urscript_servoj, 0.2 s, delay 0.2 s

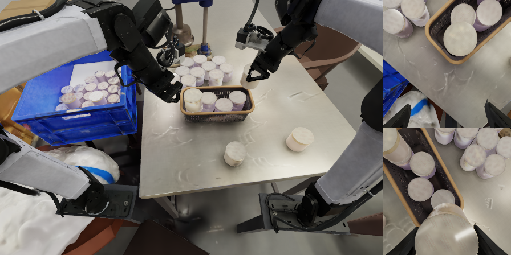R joints 13 105 98 -64 -17 -51, 395 -160 188, 24 37 -90, 91 -41 7, 65. L joints -33 87 82 -65 1 5, 284 113 198, 28 -20 -94, -61 -79 -1, 91. Camera -80 -1 562, 55 6 -83, 6 -100 -3
servoj([0.2186, 1.8401, 1.7111, -1.1163, -0.3030, -0.8852]) # right
rq_move(74) # right
servoj([-0.5792, 1.5269, 1.4326, -1.1301, 0.0193, 0.0803]) # left
rq_move(1) # left

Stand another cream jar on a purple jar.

servoj([0.3359, 2.0263, 1.9468, -1.2315, -0.3464, -1.0169]) # right
rq_move(101) # right
servoj([-0.5502, 1.3842, 1.3007, -1.0932, 0.0265, 0.1157]) # left
rq_move(0) # left
